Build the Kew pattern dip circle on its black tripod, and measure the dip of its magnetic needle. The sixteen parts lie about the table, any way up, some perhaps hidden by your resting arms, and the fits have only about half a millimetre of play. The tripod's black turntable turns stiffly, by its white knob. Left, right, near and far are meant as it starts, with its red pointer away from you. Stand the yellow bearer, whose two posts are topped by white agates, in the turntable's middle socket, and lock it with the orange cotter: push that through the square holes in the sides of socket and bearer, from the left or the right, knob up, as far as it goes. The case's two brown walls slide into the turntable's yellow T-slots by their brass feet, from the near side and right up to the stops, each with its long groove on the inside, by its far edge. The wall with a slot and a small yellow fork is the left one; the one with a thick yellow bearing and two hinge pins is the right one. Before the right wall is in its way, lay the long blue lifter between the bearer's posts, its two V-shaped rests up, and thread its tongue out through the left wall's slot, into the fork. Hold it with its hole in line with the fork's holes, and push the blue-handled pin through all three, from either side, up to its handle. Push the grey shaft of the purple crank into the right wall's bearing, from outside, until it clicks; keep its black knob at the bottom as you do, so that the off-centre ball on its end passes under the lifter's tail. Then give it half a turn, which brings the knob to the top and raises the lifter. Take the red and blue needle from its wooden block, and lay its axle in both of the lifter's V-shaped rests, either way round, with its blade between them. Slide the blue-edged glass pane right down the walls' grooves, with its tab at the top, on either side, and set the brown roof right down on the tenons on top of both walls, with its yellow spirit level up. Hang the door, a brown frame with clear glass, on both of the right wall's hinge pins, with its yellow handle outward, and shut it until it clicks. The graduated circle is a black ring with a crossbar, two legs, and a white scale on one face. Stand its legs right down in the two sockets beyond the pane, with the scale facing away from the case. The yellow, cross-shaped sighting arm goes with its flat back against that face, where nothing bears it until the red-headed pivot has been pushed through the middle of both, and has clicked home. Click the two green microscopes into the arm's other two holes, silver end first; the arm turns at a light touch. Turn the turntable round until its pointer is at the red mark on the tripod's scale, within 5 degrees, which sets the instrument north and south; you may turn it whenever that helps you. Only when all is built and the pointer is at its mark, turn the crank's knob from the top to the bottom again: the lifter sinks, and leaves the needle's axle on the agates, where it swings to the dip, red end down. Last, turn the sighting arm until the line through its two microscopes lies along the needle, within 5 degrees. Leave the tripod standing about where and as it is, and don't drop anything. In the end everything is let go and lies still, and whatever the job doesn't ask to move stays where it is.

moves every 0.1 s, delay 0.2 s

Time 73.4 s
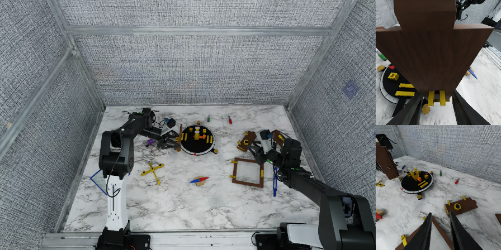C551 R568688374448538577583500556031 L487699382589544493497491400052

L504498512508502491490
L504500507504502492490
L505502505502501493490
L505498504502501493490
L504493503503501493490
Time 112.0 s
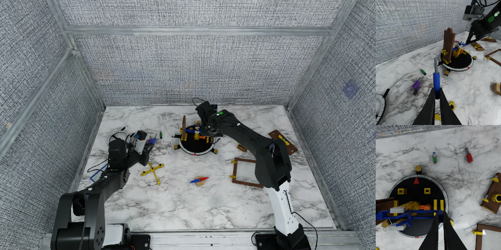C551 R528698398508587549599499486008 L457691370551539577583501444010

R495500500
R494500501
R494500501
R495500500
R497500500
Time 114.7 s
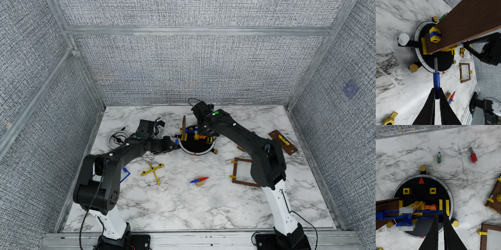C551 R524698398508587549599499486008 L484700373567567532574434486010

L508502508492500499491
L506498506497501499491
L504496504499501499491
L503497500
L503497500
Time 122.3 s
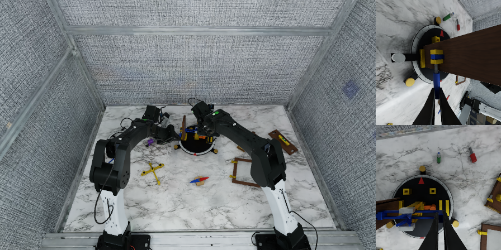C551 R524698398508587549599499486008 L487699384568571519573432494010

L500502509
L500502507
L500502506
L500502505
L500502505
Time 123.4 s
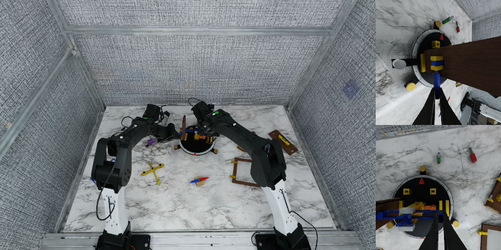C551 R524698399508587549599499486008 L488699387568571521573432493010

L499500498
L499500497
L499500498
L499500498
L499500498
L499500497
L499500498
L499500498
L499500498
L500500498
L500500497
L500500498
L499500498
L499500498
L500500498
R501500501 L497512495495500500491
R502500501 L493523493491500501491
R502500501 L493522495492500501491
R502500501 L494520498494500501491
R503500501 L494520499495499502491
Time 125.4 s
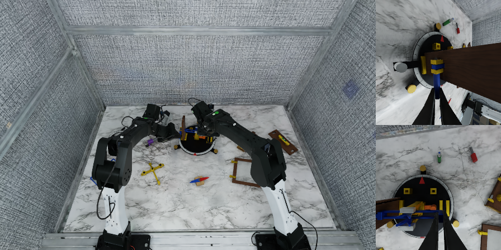C551 R524698398508587549599499486008 L487699388568571521573432492010

R503500501 L494520499495499502491
R503500501 L494521497494499502491
R502500501 L495522495493499502491
R502502500500502502493 L498511498497500500491
R502504499500503503493 L501500501501501498491
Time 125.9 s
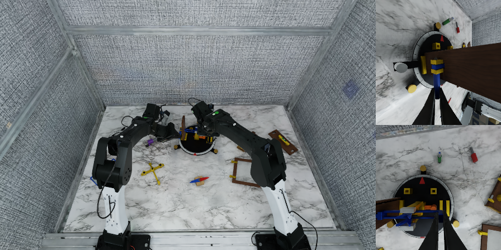C551 R524698398507587549599499486008 L487699388568571520573432491010

R501504499500503503520 L501500501500501498520
R501502498499502503520 L501501500500501498520
R501499499500502502516 L501501500500501498516
R500498499500502502500 L501499503502501497500
R500498499500502502500 L502499504502501497500
R500498499500502502500 L502499504502501497500
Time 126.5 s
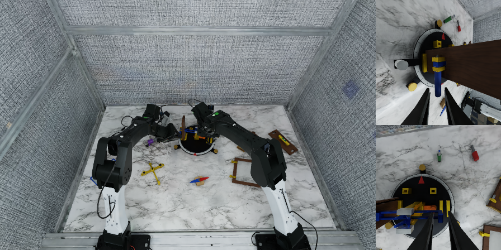C551 R524700398507587549599500486026 L487700387568571519573432493028

R498488495 L498489503504501497500
R495479492501501501500 L495479502505502497500
R497474489 L490476499504502497500
R499468488501500499500 L488472495504502498500
R506464488498493497500 L480468501515503501500
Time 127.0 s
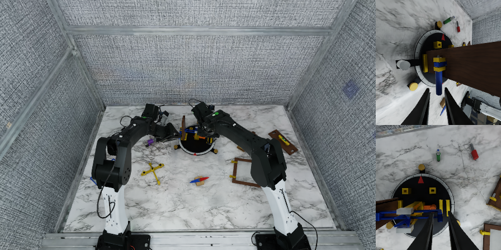C551 R524699398508587548599500484026 L486699387568570519573432493028

R513459489496486496500 L473464507526503504500
R531479493488475490534 L466466502540504509500
R547501496480466484534 L463471496550505512500
R564516500476459482518 L464477487554505516500
R570524500473454483500 L467476487556504518500
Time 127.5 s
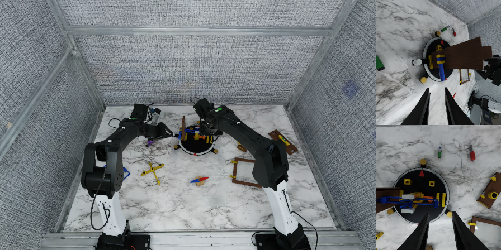C551 R528694395506591542600494497049 L475694385566568531575437479028

R566530496472453487500 L471475490552503518500
R559529495473454492500 L474475493548502517500
R548524492477459497500 L478476497541501515500
R541518491480463500500 L481478497536500513500
R532514490484468502500 L485479498530499512500
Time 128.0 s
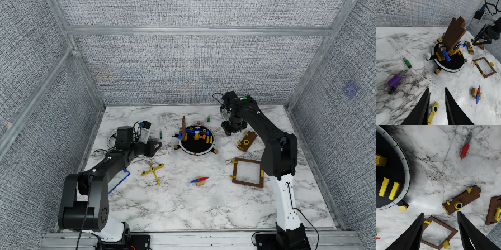C551 R556702398508598518589485543058 L463695374557556560581469451028

R526512491486472503500 L487480497526499510500
R521510491488477504500 L490481498522499509500
R518509491489480504500 L492483498520499507500
R515509491490484504500 L495486500515500505500
R513508491491486504500 L497489501511500504500
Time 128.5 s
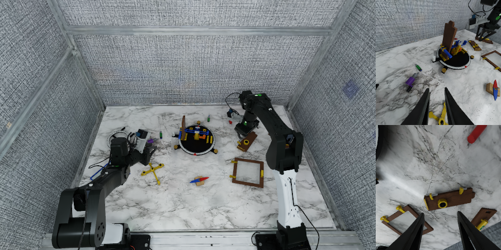C551 R571706398503600505572494569058 L458694370552545572583492445028

R509505493494489503500 L497488503508500502500
R507502494496492503500 L498489503507499502500
R503501495497495502500 L498490502506499501500
R500501494497496502500 L499491502506499501500
R499501494497497502500 L499491502506499501500
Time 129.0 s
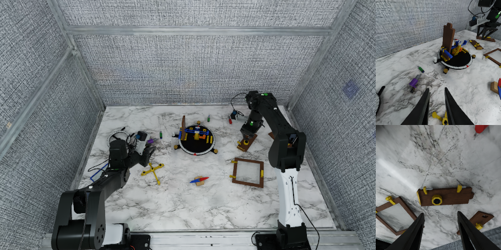C551 R576707398501600501564499577058 L458693370551542575583497444028

R499501494496498502500 L499491501505499501500
R499501494497498502500 L499492501505499501500
R499501494497498501500 L499493501504500501500
R500501495497498501500 L500497501
R500501495497499501500
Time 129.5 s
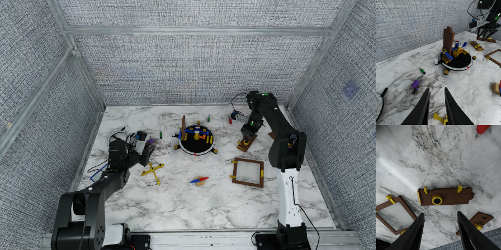C551 R576707397500600501562500578058 L457691370551539577583500445028

R500501497
hold
hold
hold
hold
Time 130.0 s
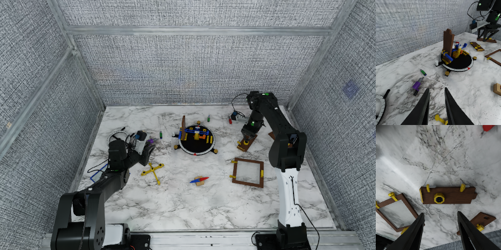C551 R576707396499600498562502579058 L457690371551538577583502445028

hold
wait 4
R500505499502499500500
R499509499503499501500
R499515497503498501500
R498510502507498502500
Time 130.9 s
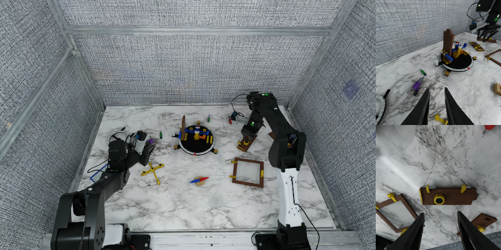C551 R576712394499600495561505579058 L457690371551538577583502445028

R498501508510499502500
R498497511510499502500
R498498512509499501500
R499501509506499501500
R499501507504500501500
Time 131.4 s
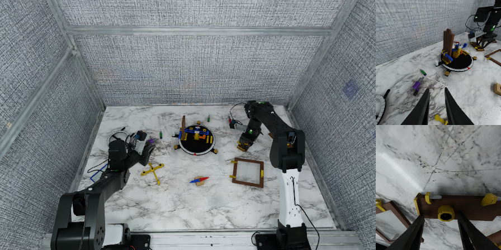C551 R576720392498600494561506579058 L457691371551538577583502445028

R499501507504500500500
R499501507504500500500
R499501506504500500500
R499501506504500501500
R499501506504500501500
R499501506504500500500
R499501506503500500500
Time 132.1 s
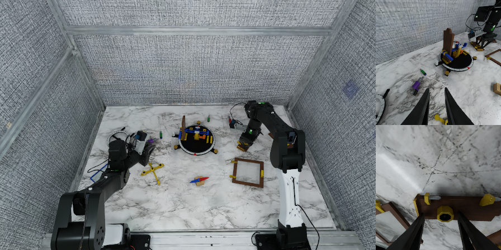C551 R576720393498600495561505579058 L457691370551538577583502445028

R499501505503500500500
R499501505503500500500
R500501504
R500501503
R500501502
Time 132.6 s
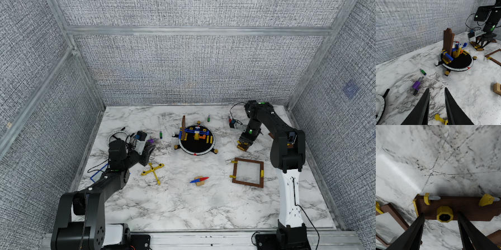C551 R576720394498600496561504580058 L457691370551539577583502445028

R500501502
R500500502502500500460
R500500502502500500460
R499500499500499501470
R498502495498499500486
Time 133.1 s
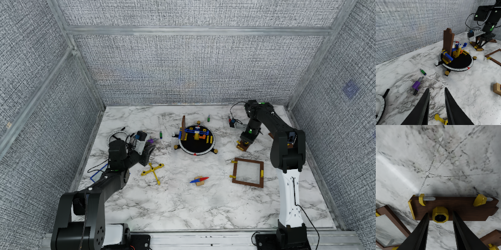C551 R576720395498600499561502580034 L457691370551539577583502445028

R499502495498499500487
R499502495498500500487
R499508496
R498514497497499501490
R499508496497499500490
R499502494496499500490
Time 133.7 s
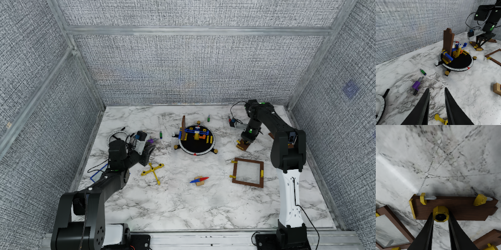C551 R576720396498600500561501580025 L457691370551539577583502445028

R499495493495499500490
R500488492495500500490
R490473499499496503490
R479459506505492507490
R463447522519485516490
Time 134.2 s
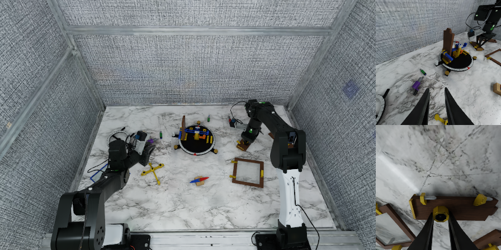C551 R576718395497600497560504580025 L457691370551539577583502445028

R450442532531478523490
R443437531540472528490
R440430532548469530490
R441430529552467529490
R440433527555465528490
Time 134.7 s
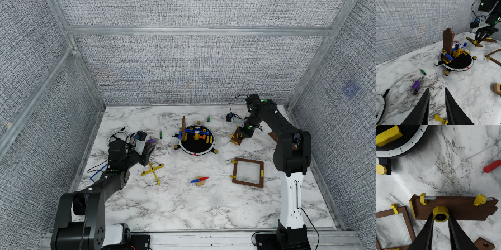C551 R562706399472594518541495591025 L457691370551539577583502445028

R442438519557464526490
R443439513559463524490
R447438503561463522490
R449435498564463521490
R453445489563463519490
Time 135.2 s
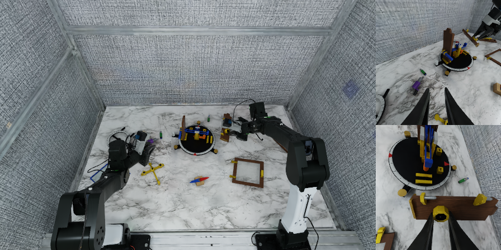C551 R544699399435564540512457589025 L457691370551539577583502445028

R456455482563464518490
R462464474560466515490
R466470469558468514490
R472481469552472511490
R477488470547476509490
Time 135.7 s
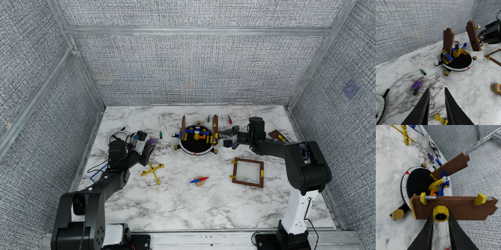C551 R532696390412529537497418557025 L457691370551539577583502445028

R482491474541480508490
R486494477536483507490
R489500483528487506490
R491505487522490504490
R496501503518495503490
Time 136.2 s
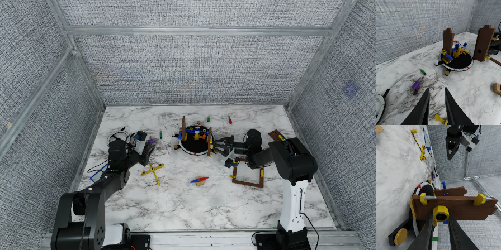C551 R525700379402508519495402519025 L457691370551539577583502445028

R501495517516499503490
R502489522510501502490
R502483522507502502490
R501483519505504501490
R501483519505504501490
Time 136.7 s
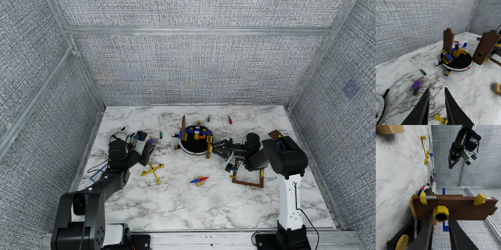C551 R524702377401503511498400504025 L457691370551539577583501445028

R501484519506505501490
R501484519506505501490
R501484518507506501490
R501484518507506501490
R501484518507506501490
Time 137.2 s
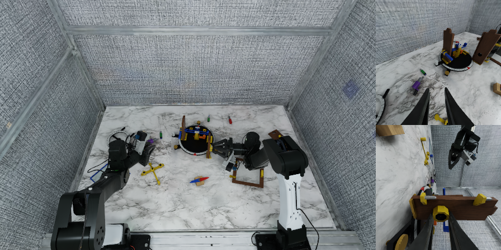C551 R524702377401503510497400505025 L457691370551539577583501445028

R501484518507506501490
R501484517507506502490
R501484517508507502490
R501484517508507501490
R501485517509507501490
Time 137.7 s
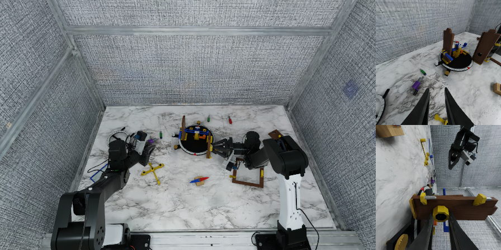C551 R524702377400503509497400507025 L457691370551539577583501444028

R501485516509507501490
R501485516509507501490
R501485517508507501490
R501485516508507501490
R499486511509506501490
R497487505509506501490
R497486501509506501490
R497485497508506501490
R498484497507506501490
R498483496507504501490
R497485495506502501490
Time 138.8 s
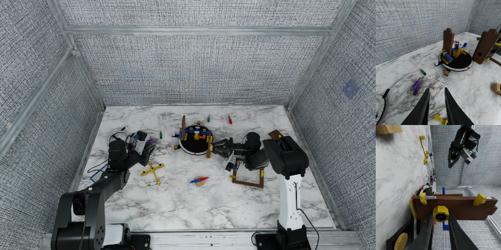C551 R525701378401503513498400505025 L457691370551539577583501444028

R496487494505500501490
R496491491503498501490
R495495488501497501490
R495497487500496500490
R495498487499496500490
